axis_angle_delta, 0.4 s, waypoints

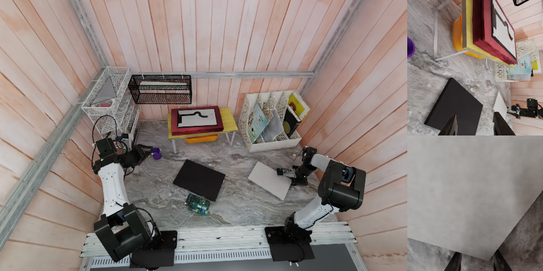R 253 -425 18, -1 1 -100, 96 -26 -1, 31. L 329 326 247, 66 -57 -48, 6 -61 79, 37. Camera -104 103 896, 62 -4 -78, -4 -100 2

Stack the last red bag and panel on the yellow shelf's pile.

right position: 0.4 -0.4 4.8; rotation: 0.05 -0.30 -0.95 4.1; gripper: 3.1
left position: 0.0 0.0 0.0; gripper: 3.8
